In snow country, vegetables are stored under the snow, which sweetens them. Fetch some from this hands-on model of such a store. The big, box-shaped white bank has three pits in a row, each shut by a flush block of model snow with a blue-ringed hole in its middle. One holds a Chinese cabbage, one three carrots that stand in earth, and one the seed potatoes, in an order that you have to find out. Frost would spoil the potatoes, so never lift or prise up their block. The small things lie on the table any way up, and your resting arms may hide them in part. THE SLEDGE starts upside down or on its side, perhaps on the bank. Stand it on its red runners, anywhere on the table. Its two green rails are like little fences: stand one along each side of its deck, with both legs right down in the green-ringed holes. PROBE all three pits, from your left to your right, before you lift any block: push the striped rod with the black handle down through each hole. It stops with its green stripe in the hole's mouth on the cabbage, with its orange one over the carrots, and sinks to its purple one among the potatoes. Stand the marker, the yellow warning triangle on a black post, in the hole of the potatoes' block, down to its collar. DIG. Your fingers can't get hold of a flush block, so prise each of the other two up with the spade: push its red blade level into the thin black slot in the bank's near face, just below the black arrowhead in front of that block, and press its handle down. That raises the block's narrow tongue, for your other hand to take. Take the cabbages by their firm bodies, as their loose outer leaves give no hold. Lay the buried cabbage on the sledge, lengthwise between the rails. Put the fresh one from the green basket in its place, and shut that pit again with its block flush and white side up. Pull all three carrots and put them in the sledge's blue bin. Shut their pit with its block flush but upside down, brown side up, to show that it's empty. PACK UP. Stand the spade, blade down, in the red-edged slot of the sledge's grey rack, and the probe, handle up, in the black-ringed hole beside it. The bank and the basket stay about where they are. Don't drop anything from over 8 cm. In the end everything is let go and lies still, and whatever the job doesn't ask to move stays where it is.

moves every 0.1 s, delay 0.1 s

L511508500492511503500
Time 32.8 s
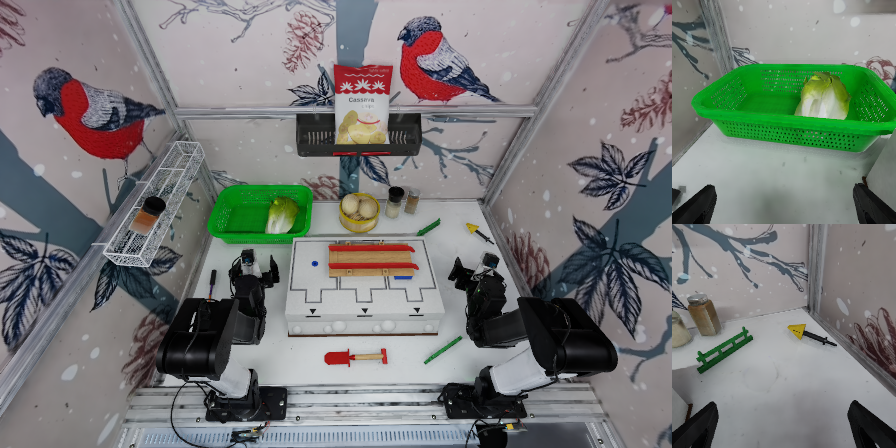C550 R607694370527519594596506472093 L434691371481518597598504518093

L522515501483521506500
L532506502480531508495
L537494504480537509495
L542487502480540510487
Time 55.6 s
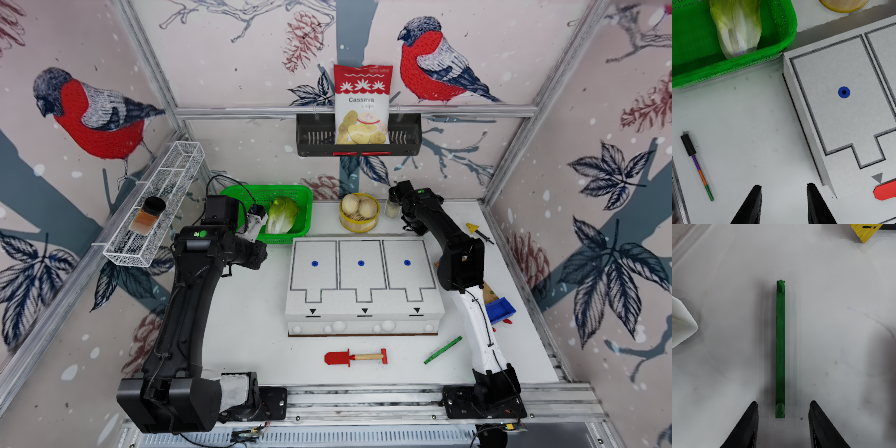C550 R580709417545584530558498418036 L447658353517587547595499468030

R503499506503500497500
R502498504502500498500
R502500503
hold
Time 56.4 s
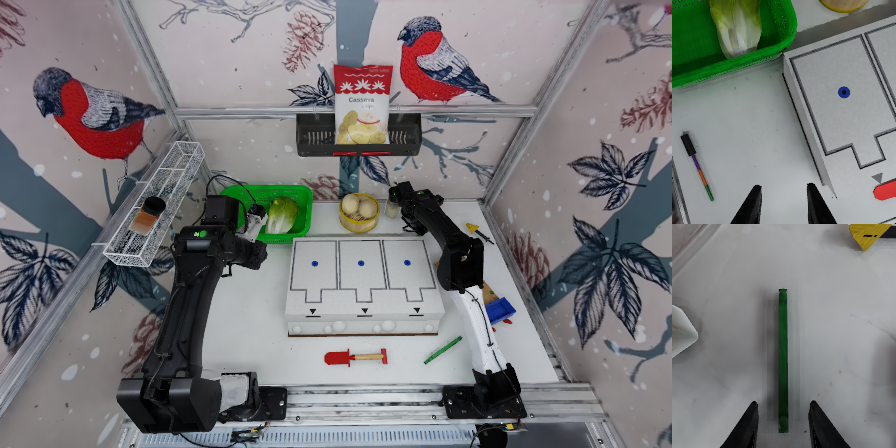C550 R581709419547582532557499418036 L447658353517587547595499468030

R499498500
hold
R500501498
R500501498
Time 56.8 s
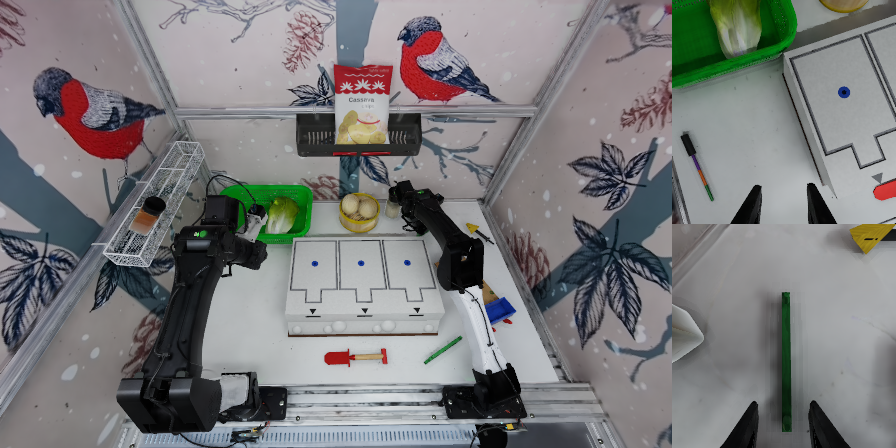C550 R581709419547582533557500418036 L447658353517587547595499468030

R500501498
R500501498
hold
R502508502501500500500
R503516504502500500500
R504519505
R505513508504500501500
R504505508504500501500
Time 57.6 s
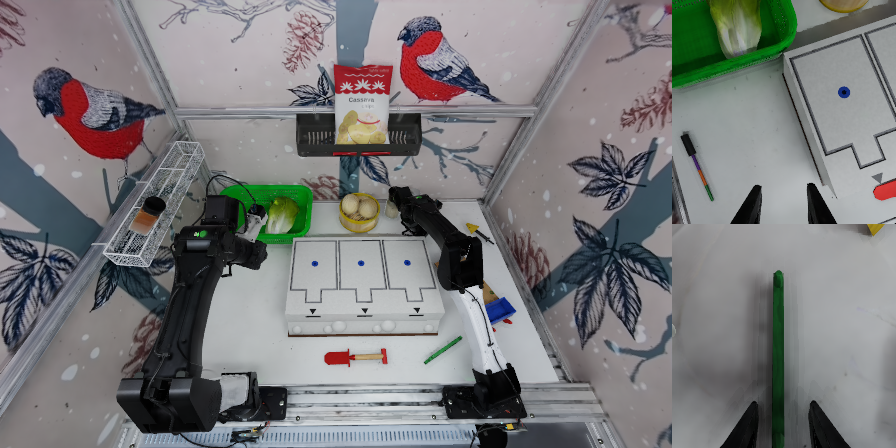C550 R582717418548583530557496418036 L447658353517587547595499468030

R503502507503500501500
R500498506503500501500
R499497505
R499497504
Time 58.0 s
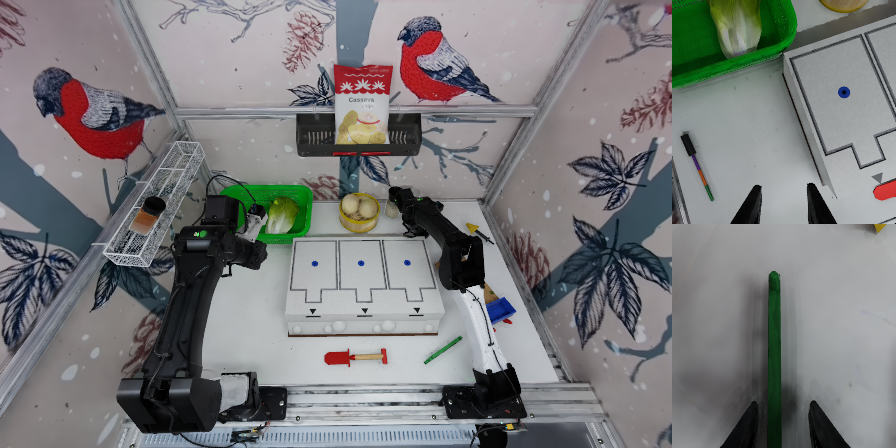C550 R584718419548582530557497418036 L447658353517587547595499468030

R499497504
R499497504
R498497504
R499498503
R499498502
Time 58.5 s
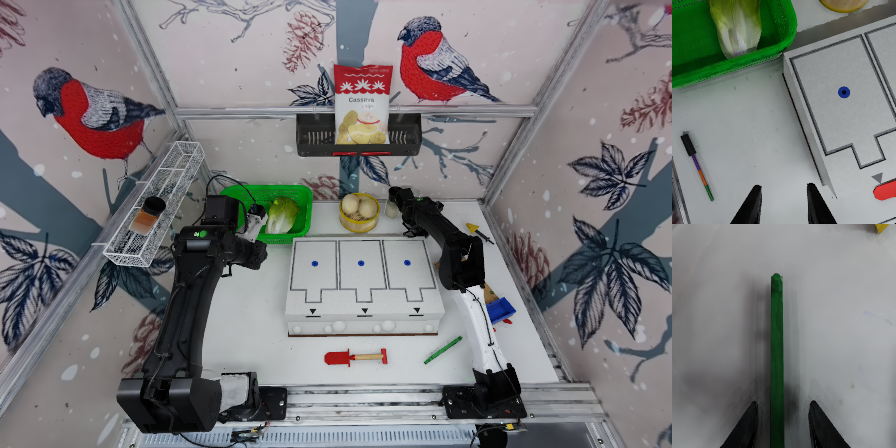C550 R583718419548582531557498418036 L447658353517587547595499468030

R499498502
hold
hold
hold
R500498500500500500464
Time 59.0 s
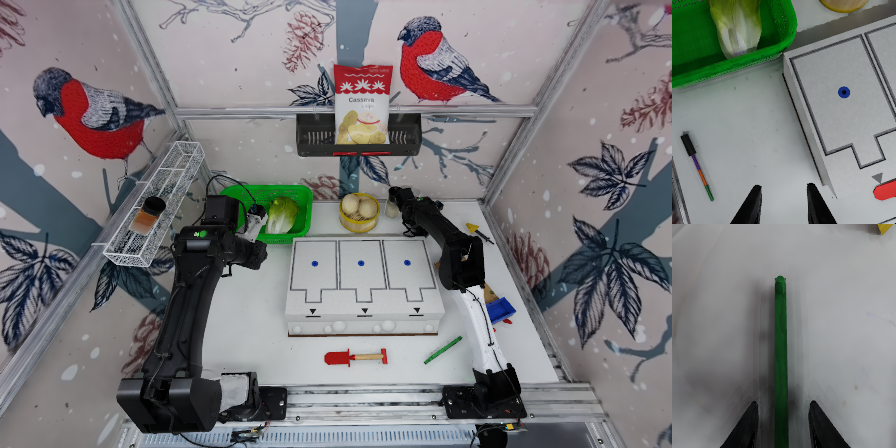C550 R583718420548582532557499418036 L447658353517587547595499468030

R500499500500500500464
R500499500500500500486
R500499500500500500494
R500499500500500500494
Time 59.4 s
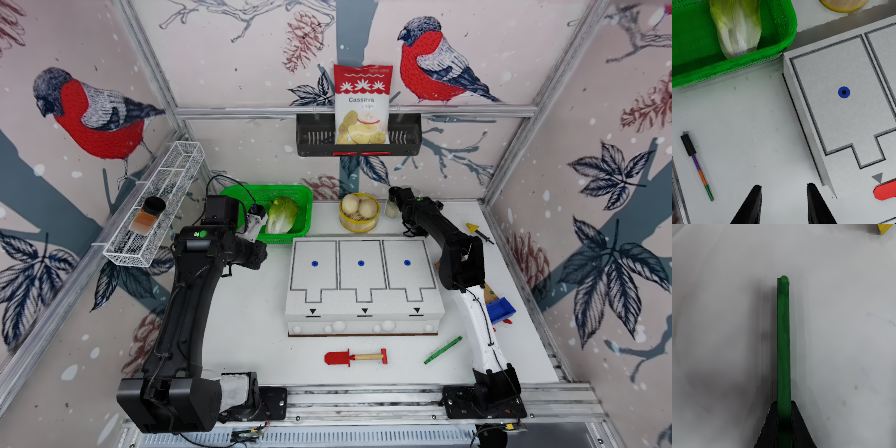C550 R583718420548582532557499418007 L447658353517587547595499468030

R500499500500500500494
R501493496498500499494 L510498505505511501500
R501488493496499499494 L520495511510521501500
R499475493496497501494 L531495516516533502500
R496467492495495502494 L538493519520540502500
R481454486493486508494 L543494519522544502506
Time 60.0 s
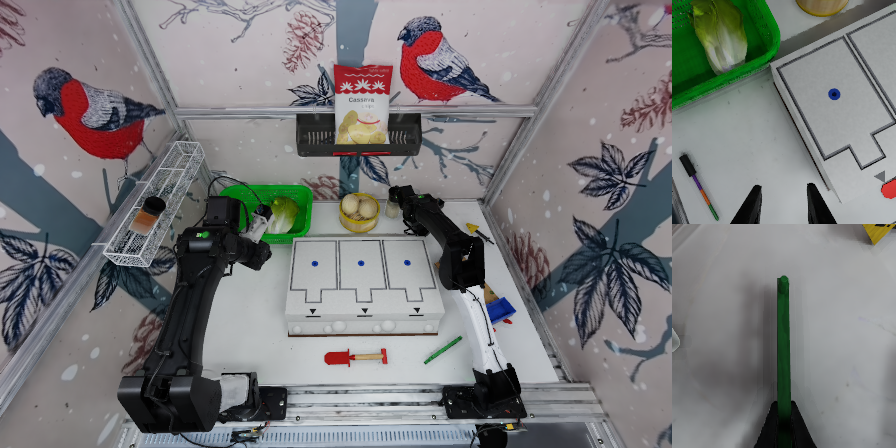C550 R583714419547583531558498418007 L451659355524584549588503452030

R467442481492478514494 L544493518524544502506
R456436470489469520494 L545495518524544502507
R446431463489463525494 L545495516525544502500
R440437455490459527494 L545495516526544501506
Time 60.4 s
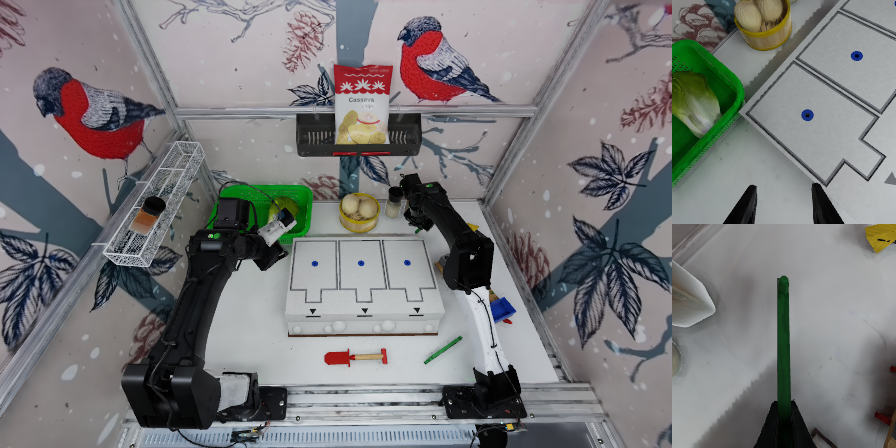C550 R577699415531590532572500431007 L463660359543575549562515423037

R438449448488457527494 L545496514526544501500
R438461442488456526494 L545497512527544500506
R438465442489456527494 L545498511527544500500
R439468438490456527494 L546498510528543499507
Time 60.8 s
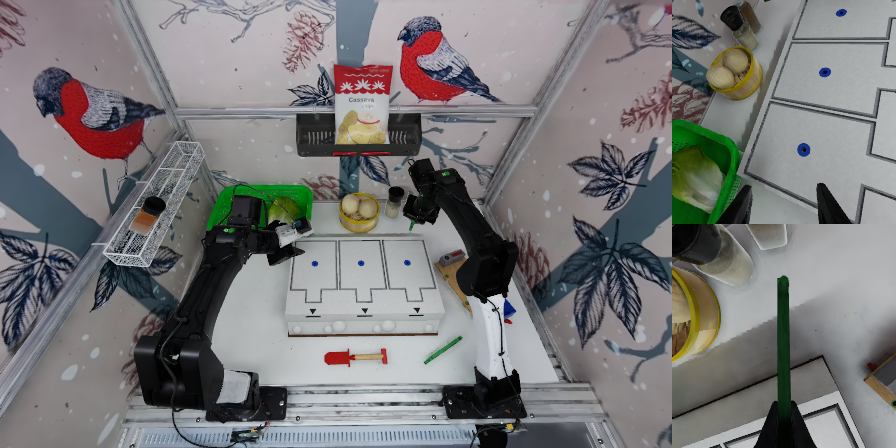C550 R562682402496596528591515462007 L474662364561567542527532409044

R440464438492457528494 L547499509528542499505
R441465437494457529494 L549497510529541497505
R442465437495457530494 L550495512530539496500
R445472438497459530494 L552498514528534495500
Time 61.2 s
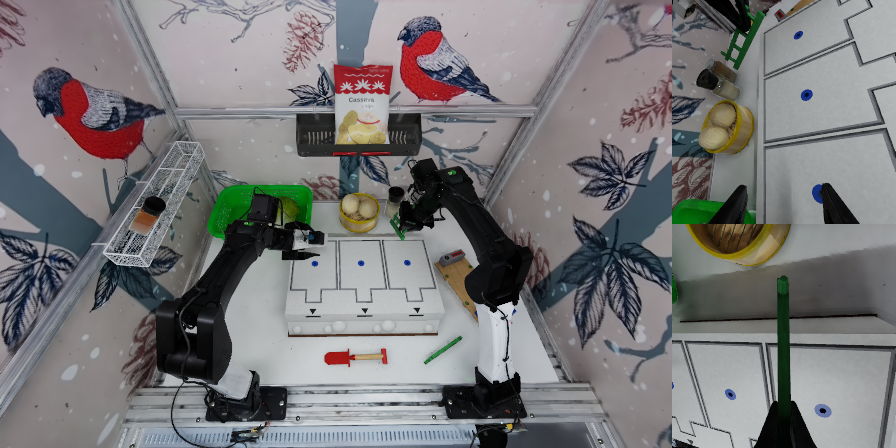C550 R547674386466593512594535497007 L487667367575560528491550414050

R447476441498460530494 L554503514524529495500
R455490450499467526494 L550505512517520496500
R461500460500473523494 L544505510512513496500
R475510472499483516494 L534503506507507496500
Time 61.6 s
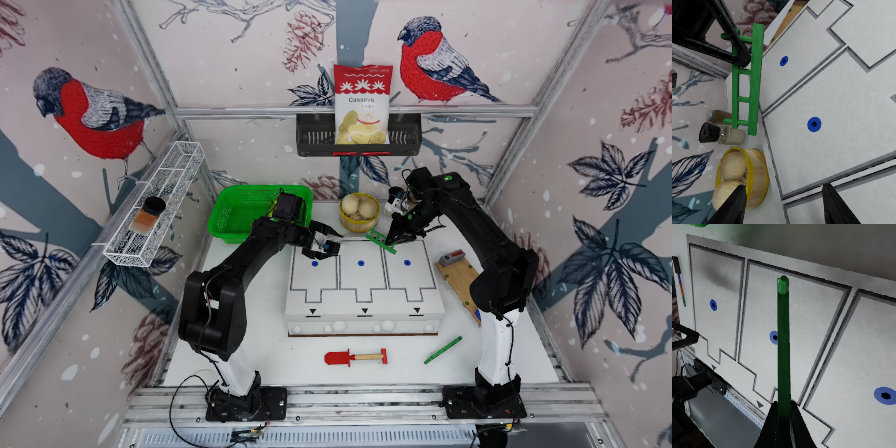C550 R535672370445583492580555525007 L502673371582555516471564429051

R484512482499491510494 L527503503504505497500
R489502491501495508494 L518501502501502498500
R490493495502497507494 L511501501
R490487496503497508494 L506499502
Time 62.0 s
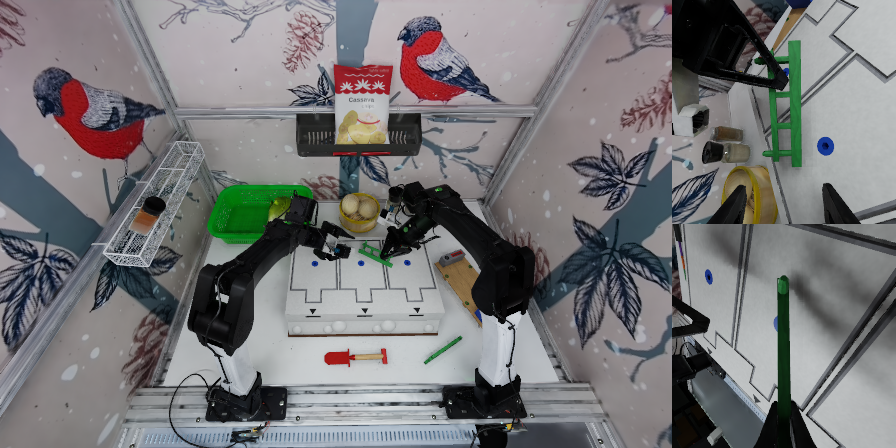C550 R533679365443580483575560530007 L509675372584553514468568434051

R490487495502498507494 L504498502
R491487494502498507494 L504499501
R491487494501498506494 L503499501
R492489494501498505494 L503498501
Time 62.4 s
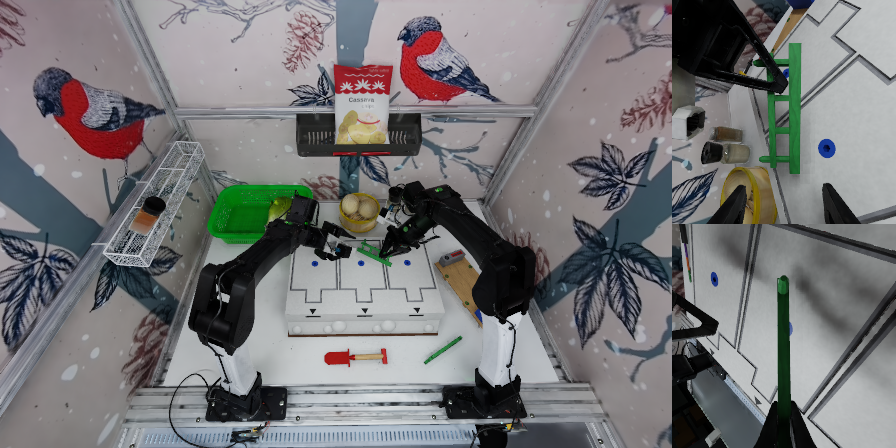C550 R532678365441579484573561531007 L510675372584552514469567433051

R494494496500499504494 L502497501
R497498498 L501497501
hold
hold
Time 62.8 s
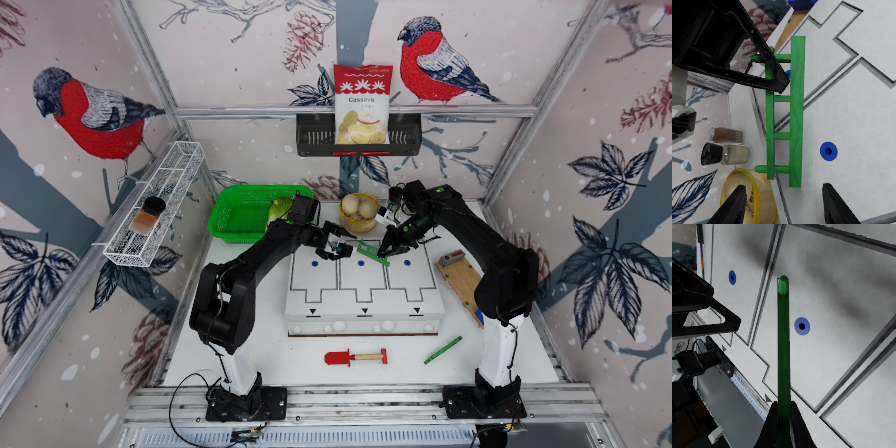C550 R530675364438576484570564533007 L511674372584552514469567433051

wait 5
L506504503
L513507506501499500500
L518511506
L519514505
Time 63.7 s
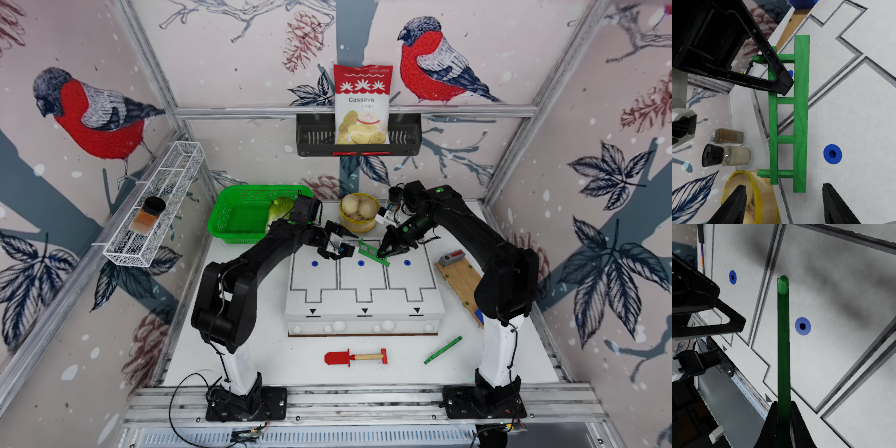C550 R530675364438576483570564532007 L514676373584552514469568433051

L516512505
L513512504
L511512503498499501500
L511512501
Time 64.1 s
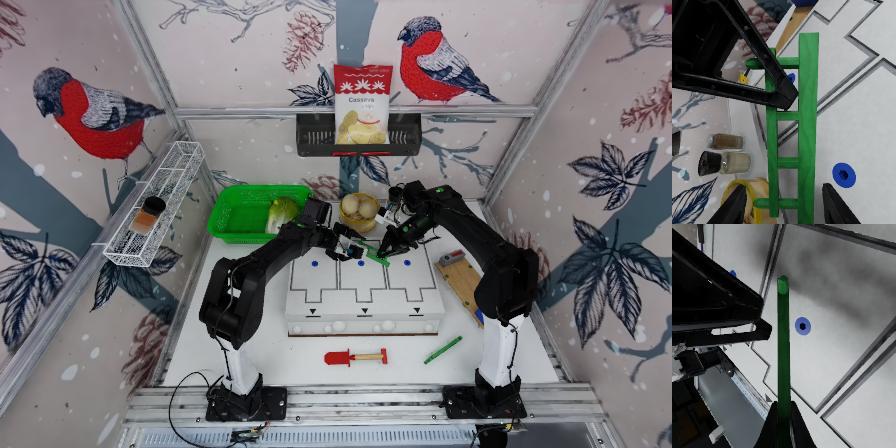C550 R530675364438576483570564532007 L519678374584552514469568434051

L507510500
L504505501
L501502501
L500502501
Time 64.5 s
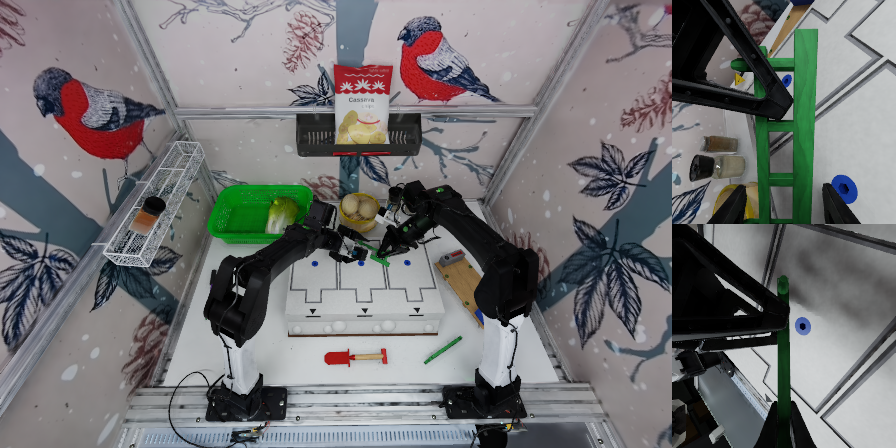C550 R530675364438576483570564532007 L521681373584553513468567433051

L500502501
L500502501
L500502500
L500502500
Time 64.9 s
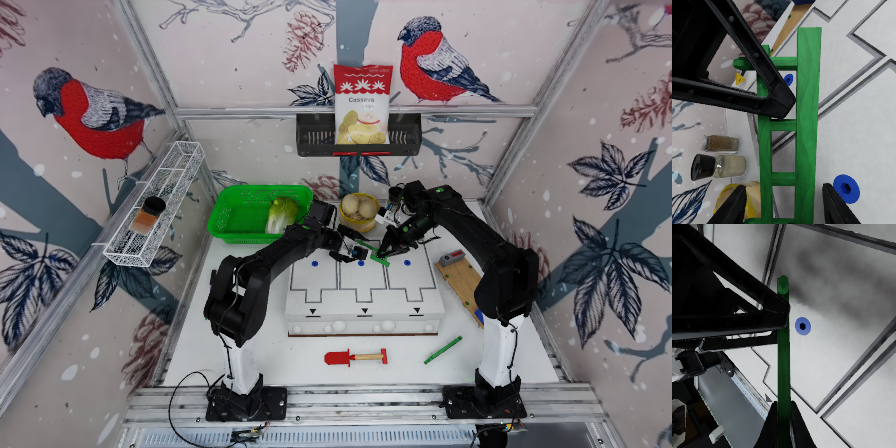C550 R530675364438576483570564532007 L521680374584553514469567433051

L500502500500500500460
L500502499500501500460
L500502499500501500466
L500501499500501500468
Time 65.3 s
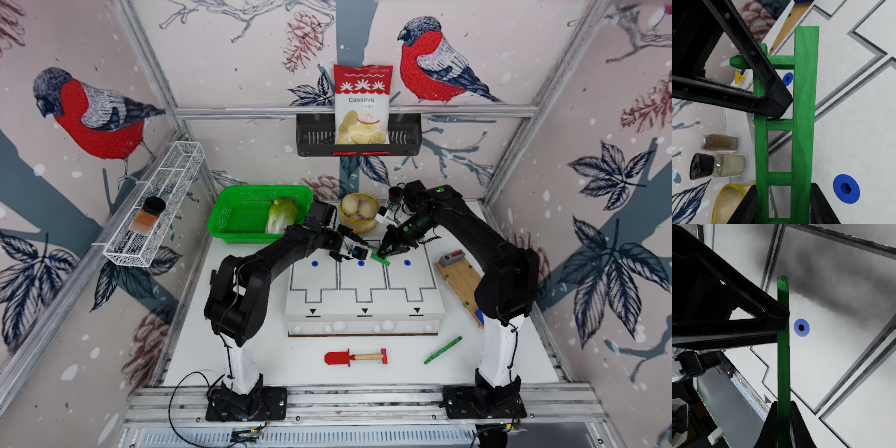C550 R530675364437576484570564533007 L521681374584553514469567432033

L500501499500501500468
L500501499500501500468
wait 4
R499500500500500500528
R500500500500500500528
R500500500500500500521
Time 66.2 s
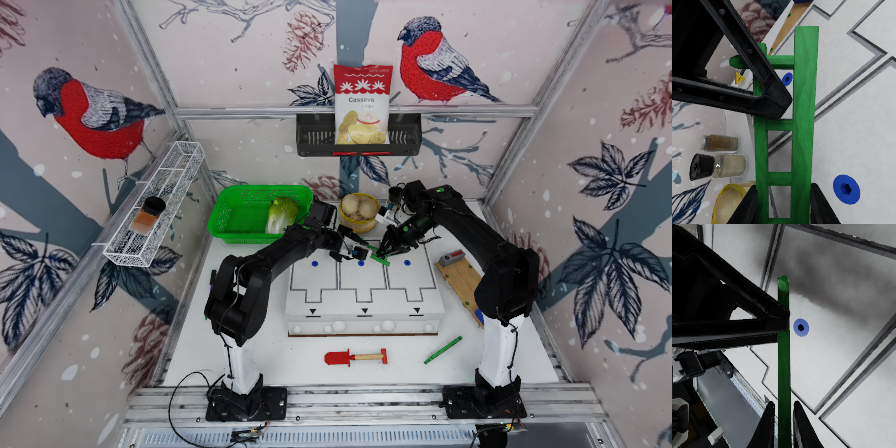C550 R530675364438576484570564533023 L521681374584553514469567433033

hold
L499498499
L499497499
R507493498498499499500 L500497500
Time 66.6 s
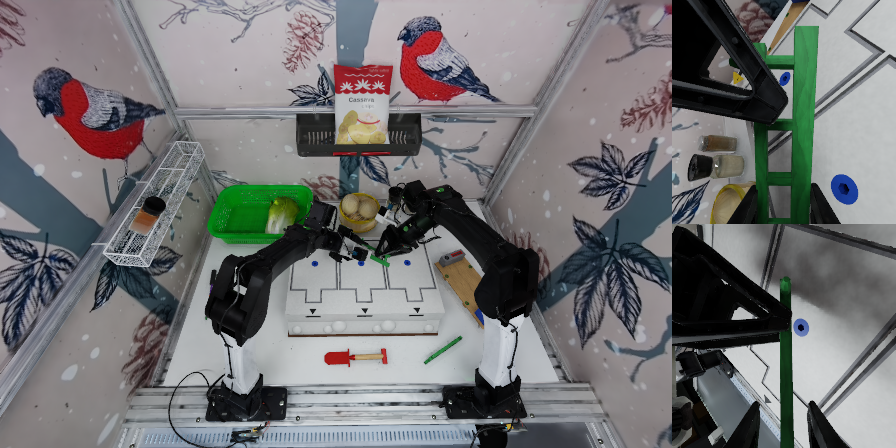C550 R530675364438576484570564533034 L521682374583554513468567433033

R515487495496499499500 L500497500
R524474506499503499500 L500497500
R529468516502507500500 L500497500
R533465526510520501500 L502494501489494497490
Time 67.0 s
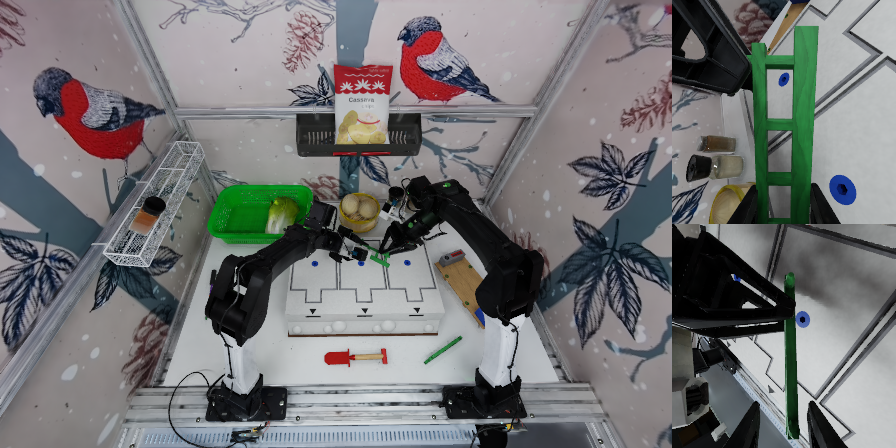C550 R534669365437577486570564532034 L521682373583554513468566432033

R534467528515531501500 L504490501477489494490
R533471518520539502500 L508485503467484491490
R531465516527543503500 L510483505461481490490
R528467514531543504500 L512486505457480490490
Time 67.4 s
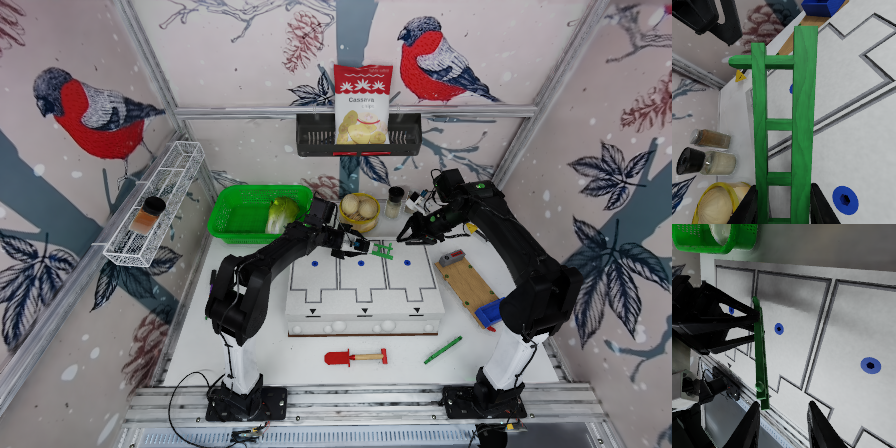C550 R546662367438577511578560516034 L522678374585551512478555419033

R528471518532544505500 L512488506456480490490
R527479519531543506500 L515489505455479491490
R526482517531542508500 L519489505456479492490
R515490524527532507500 L525490503456479493490
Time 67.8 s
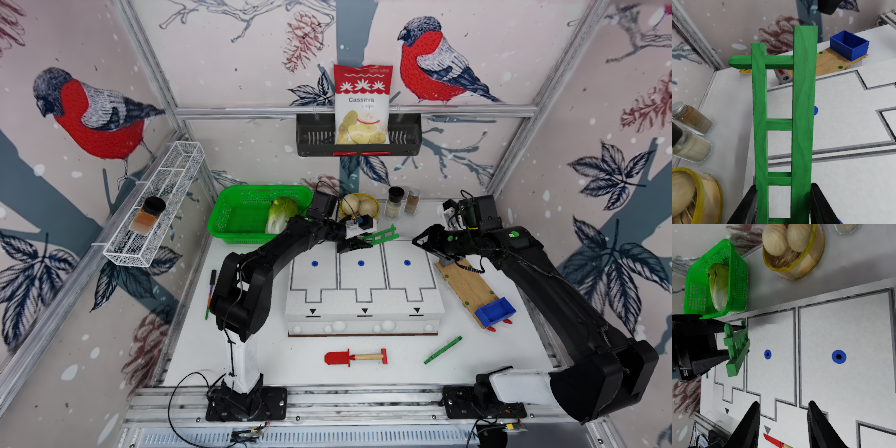C550 R555659362450569552580560499034 L525673376588547510500521402033

R505496530522524506500 L530492502457480494490
R496502534514514504500 L534496501458480494490
R492508530507507502500 L536499501460480495490
R493502523505503501500 L533508499468484497490
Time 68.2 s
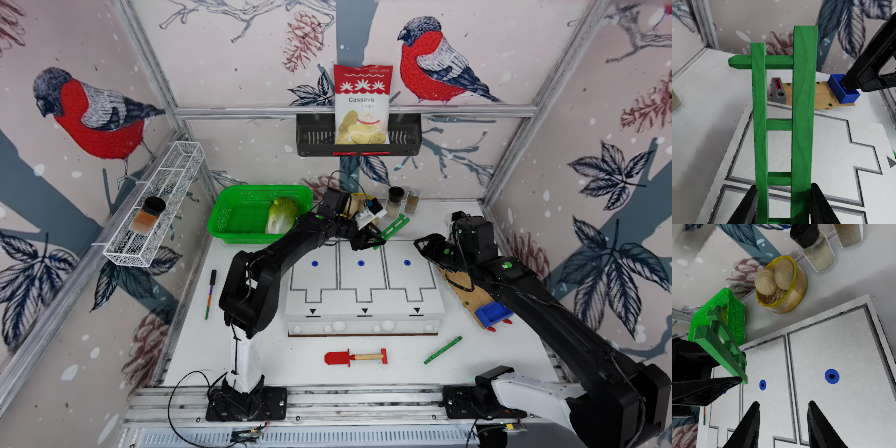C550 R556663365460559570577563491034 L534670375589544507517480404033

R495497517505502501500 L531514500477487497490
R497492512506502501500 L520520502487491499490
R498491511506502501500 L511524504495494500490
R498493509505501501500 L504521505499496501490
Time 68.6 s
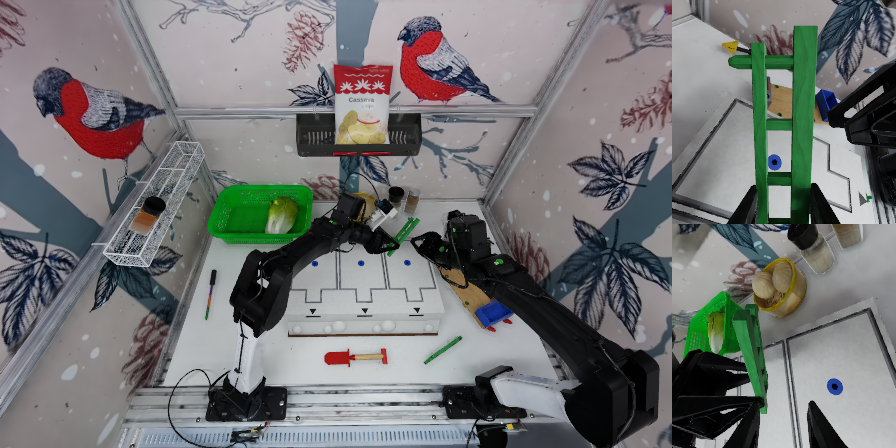C550 R555665368460559570577563491034 L543673372590544503524457413033

R498493509505501500500 L501516507501496501490
R498495507504501500500 L502510507502496501490
R498497505 L502507507502497501490
R499499503 L501507506502497501490
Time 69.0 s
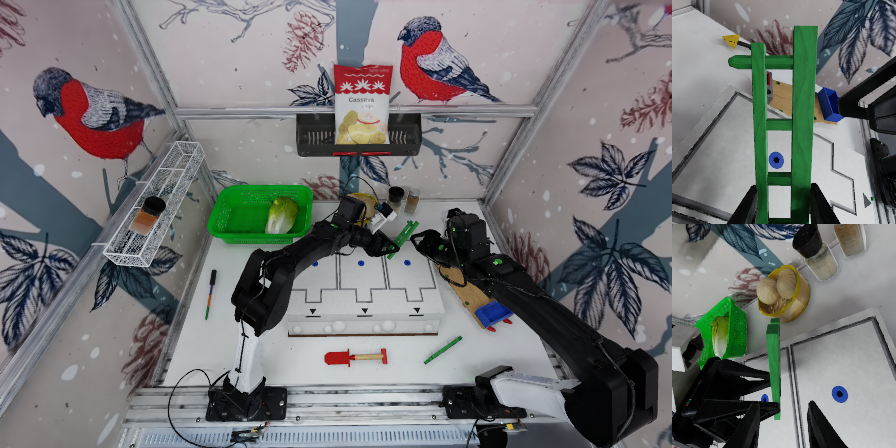C550 R555663370461556573577564492034 L543676372590544503525455414033

L501507506502497501490
L501507505501497501490
L501506503
L501504502
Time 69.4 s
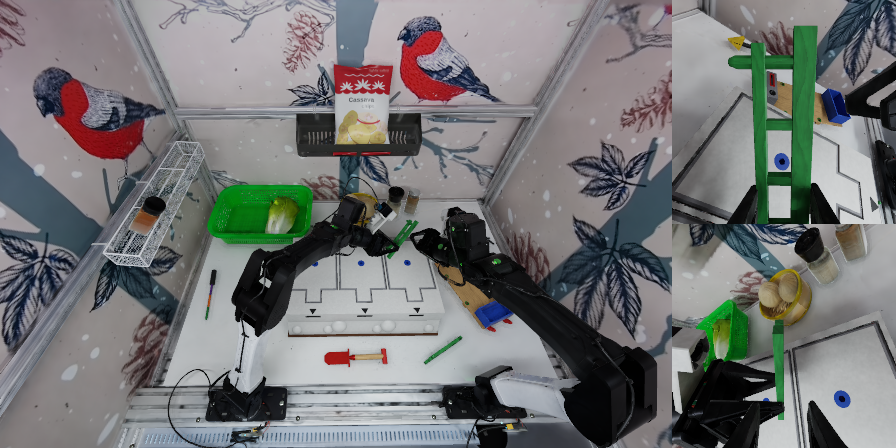C550 R555663371461555574577564493034 L543677374589544506527457414033

hold
hold
hold
hold
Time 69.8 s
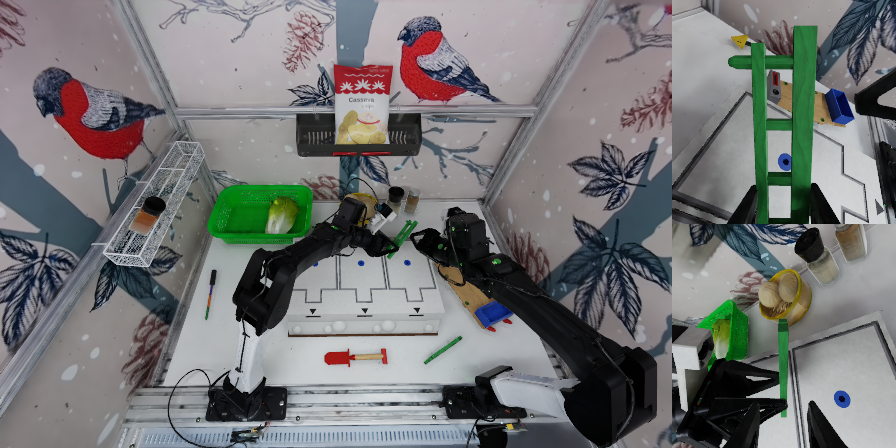C550 R555663371461555574577564493034 L543678374589545507528457414033

R497504507500500500500
R493507515501500500500
R490510520
R489508521
R490503519503500501500
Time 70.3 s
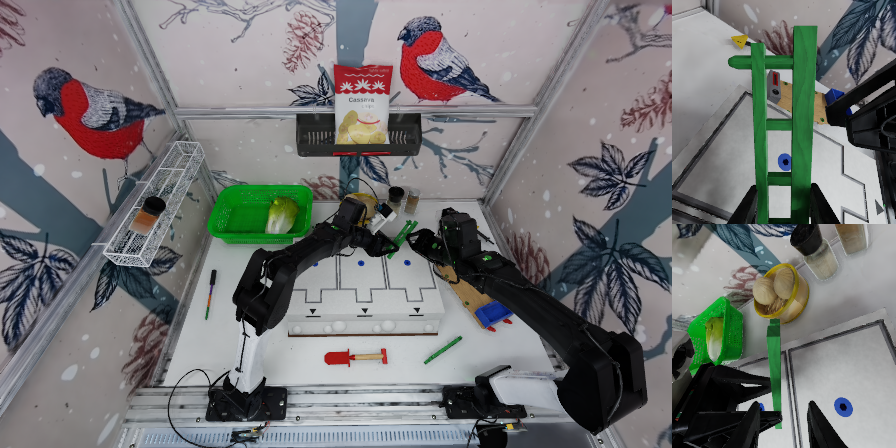C550 R553668374461558572578563491034 L543678374589545507528457414033

R492499518504500502500
R493497516503500501500
R494496514503500501500
R495492511503500501500
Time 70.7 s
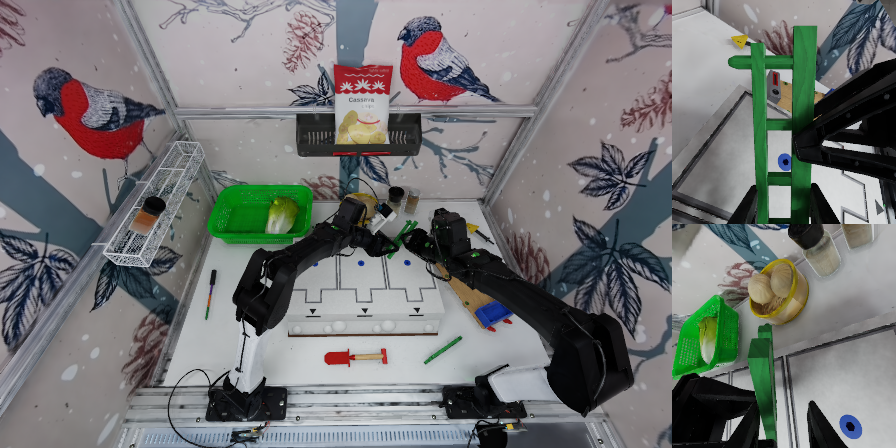C550 R551673378462559571578562491034 L543678374589545507528457414033

R497488509504500502500
R498485508505500502500
R498485507505500502500
R498486506504500502500
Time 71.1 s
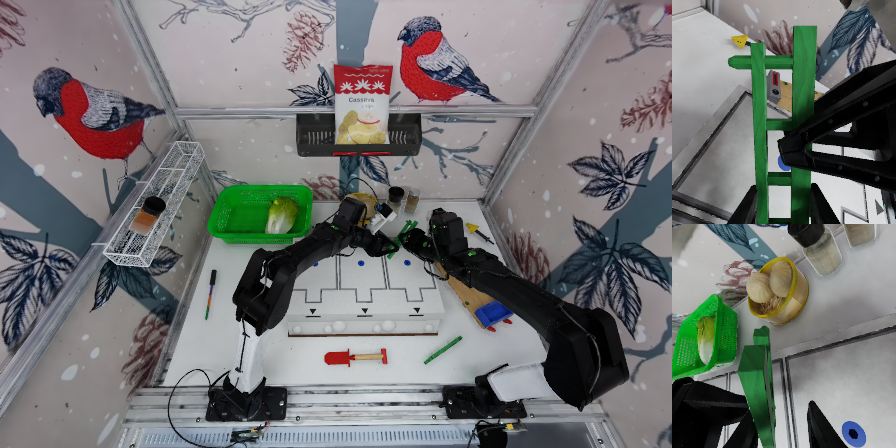C550 R550674379461559571578562491034 L543678374589545507528457414033

R498487505503500501500
R499489505503500501500
R499492503
R500498501501500500466
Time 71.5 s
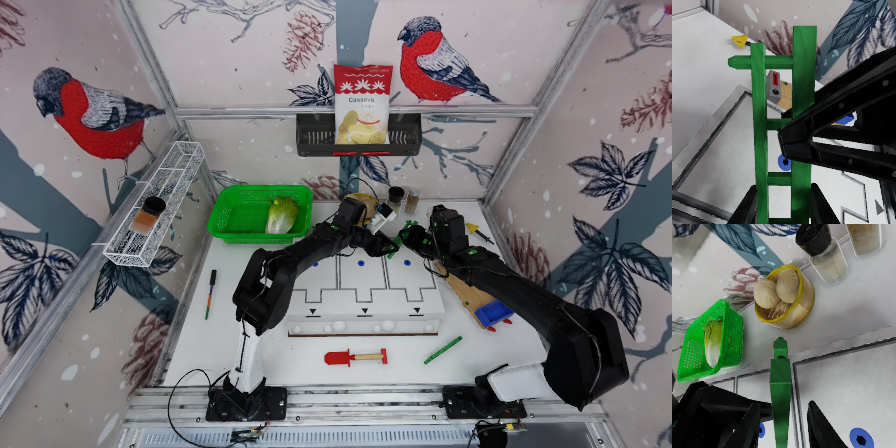C550 R549671380461556573577563493034 L543678374589545507528457414033

R500500500500500500466
R500500500500500500486
R500500500500500500494
R500500500500500500494
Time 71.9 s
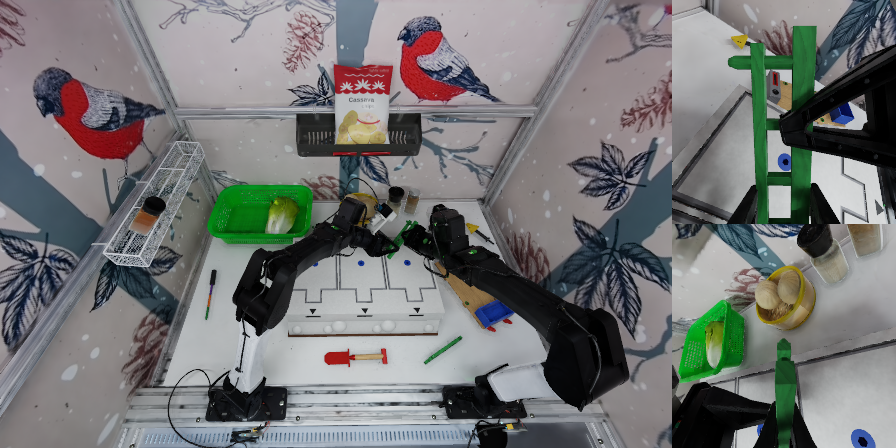C550 R549671380461556573577563493007 L543678374589545507528457414033

R501500500500500500494
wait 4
L500500499500500500518
L500500499500500500518
L500500499500500500517
hold
hold
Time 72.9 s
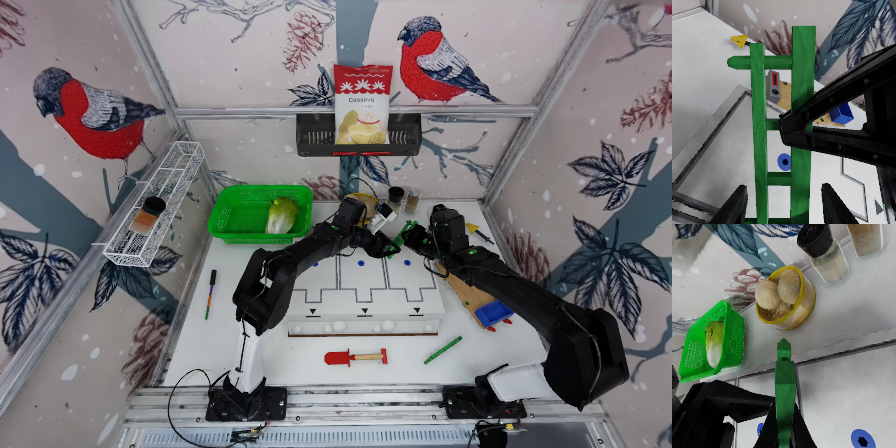C550 R549671380461556573577563493007 L543678374589545507528457414049

hold
L491497498500501501500
L482495497
L467489496
L456482494501501502500
R509509490492494493494 L436477494503497505500
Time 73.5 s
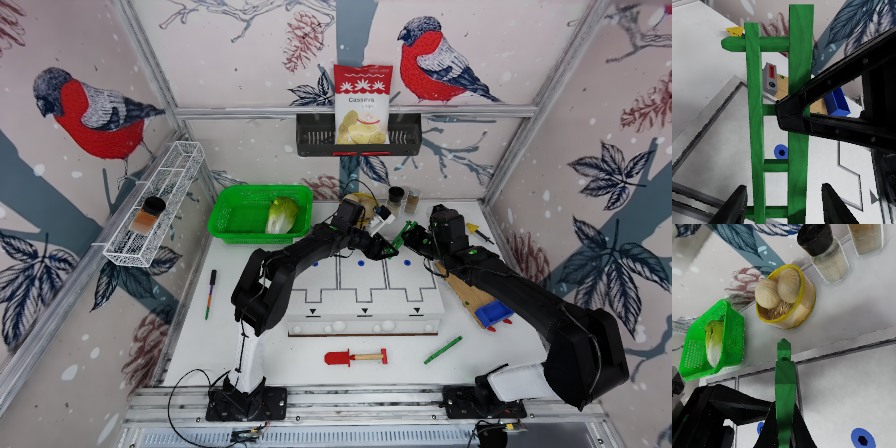C550 R549671380460556573577563493007 L540679372589546504528455415050

R519517481485488486494 L426475491505494507500
R536517474477483479494 L419481485506491509500
R547518468472478475494 L418486483507490511500
R555519465469475473494 L418493483508488514500
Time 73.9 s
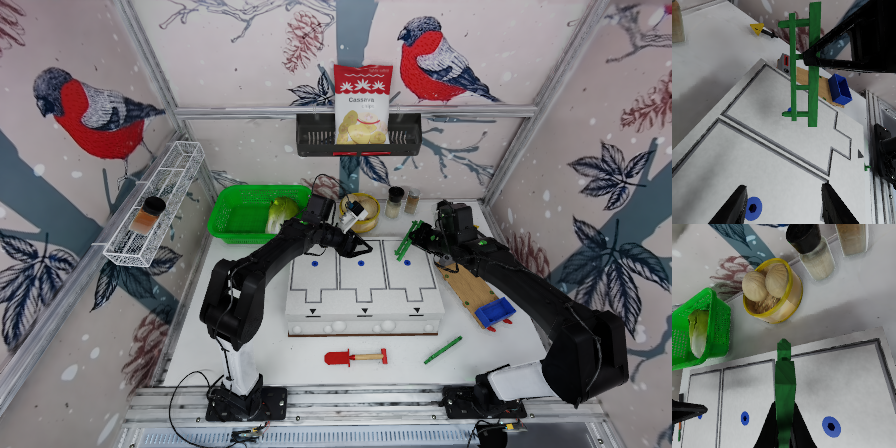C550 R557670379463566565585553494007 L518672370585551512536458417050

R559520460466473473494 L418499483508486516500
R562524458464472473494 L418503481507485517500
R565525458463471473494 L417504480507484518500
R567530460463470473494 L417504480508483519500
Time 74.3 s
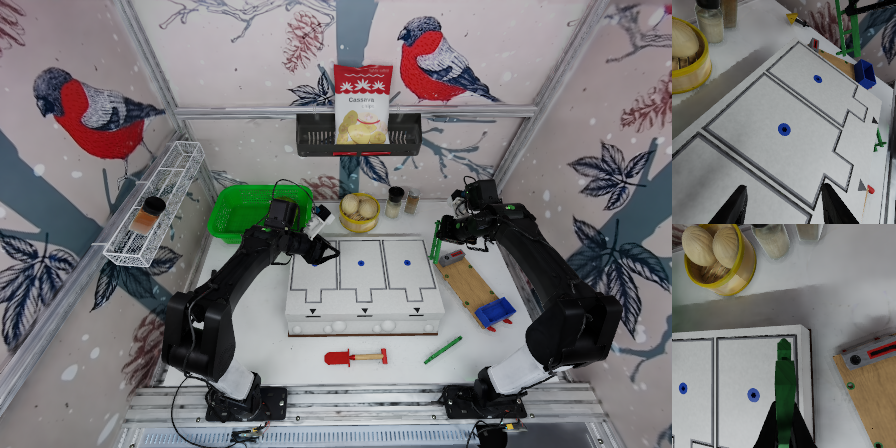C550 R580670378477589539597524502007 L490670364574560529555470422050

R569533461463470473494 L417505479508483519500
R569537465463471474494 L421506478508483519500
R569538469464472476494 L423506478507484518500
R563541475468476480494 L434506480506486516500
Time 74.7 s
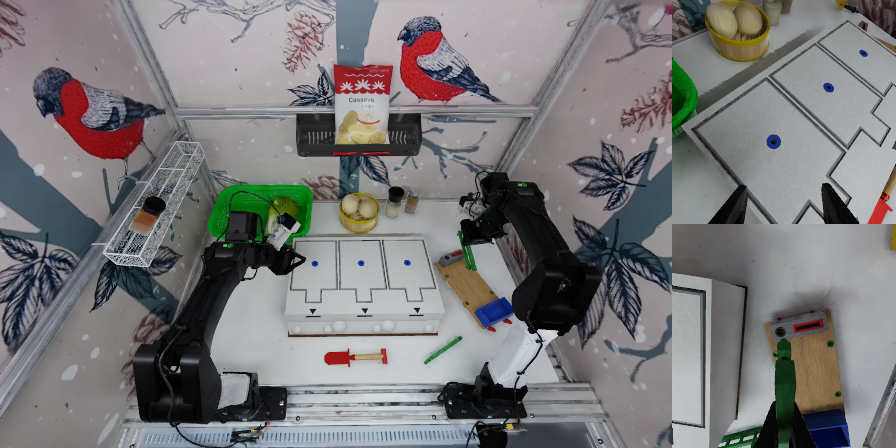C550 R600678376494599513598503519007 L468669359559566545571483431050

R556543479472480485494 L443505482505487514500
R540543481479486491494 L458505486503490511500
R528542486485491496494 L468504488502492508500
R514538487489495499494 L480503492501495506500
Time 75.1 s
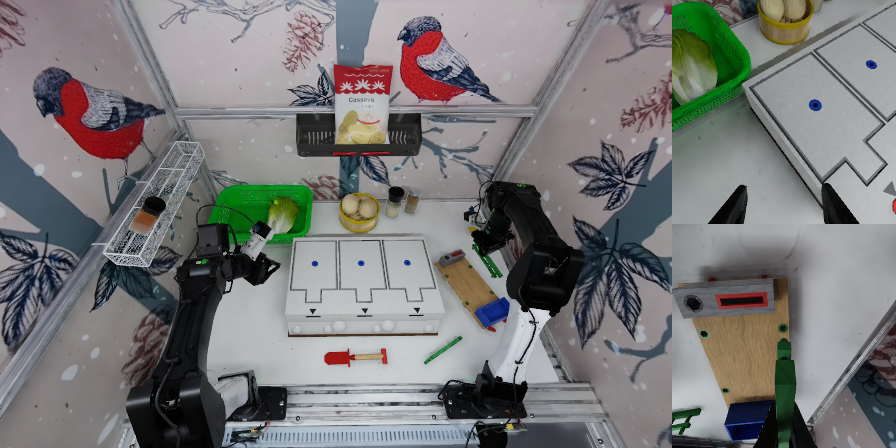C550 R617691375509599494594494534007 L452669355545569556581495441050

R504539486491498501494 L488504494501497505500
R498535483490499501494 L492503495500499504500
R495530481489499502494 L493503496500499504500
R496519483490499502494 L493502497500499503500
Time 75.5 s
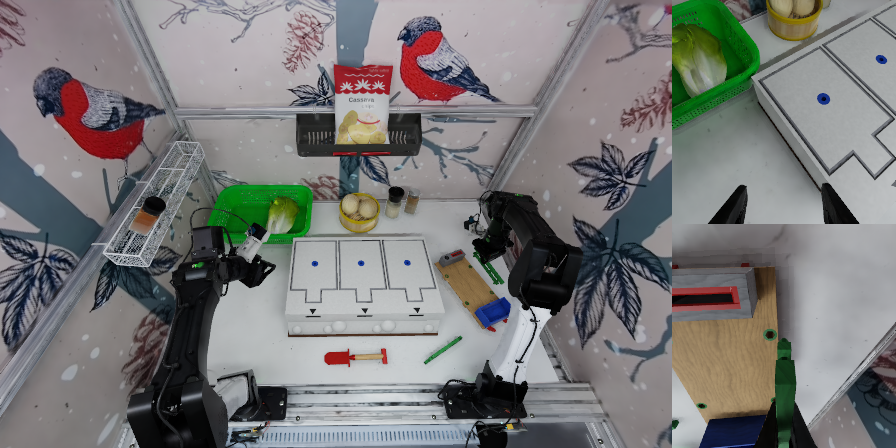C550 R621701374510599491593494536007 L450670354543570557582496443050

R496514484491499501494 L493502497501498503500
R496511483491499501494 L494502497501498503500
R496510482491499502494 L497501498
R495509481490499502494 L498500500
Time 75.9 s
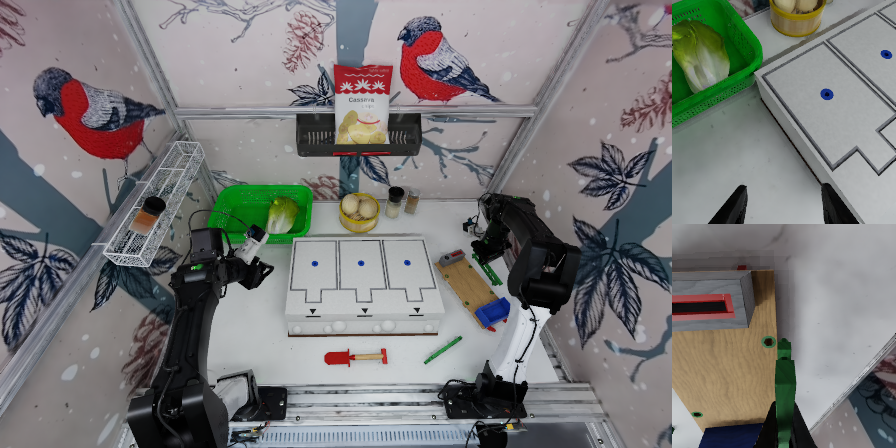C550 R621703375510599491593494536007 L448670353541571558583498444050

R495508481490500502494
R496507482491500502494
R496506485492500501494
R497503490495500501494
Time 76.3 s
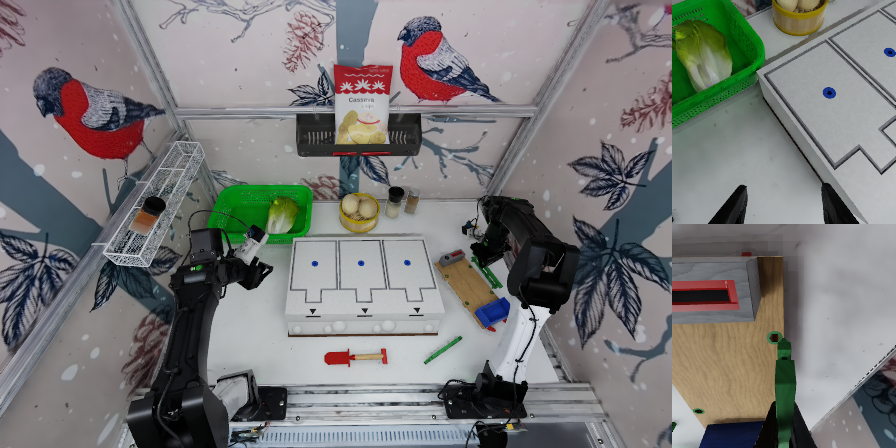C550 R620705371509599485593497536007 L448670353540571558583500444050

R498500495
R499499498
hold
hold
